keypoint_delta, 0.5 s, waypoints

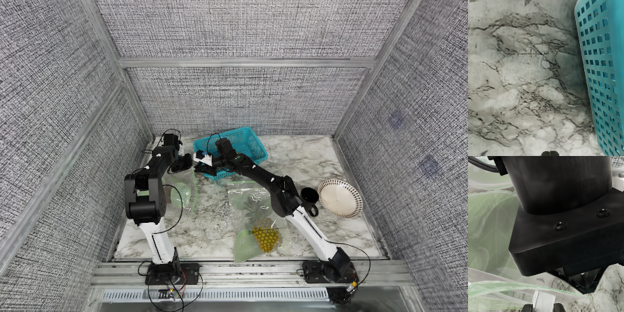R -182 763 540, -93 36 -6, -10 -10 99, 14. L -231 793 578, 23 89 40, 94 -30 14, 0. Camera 887, 0 78 63, 100 0 0

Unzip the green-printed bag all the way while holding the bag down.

R500494499498499508499499499 L496490500501499501501499502
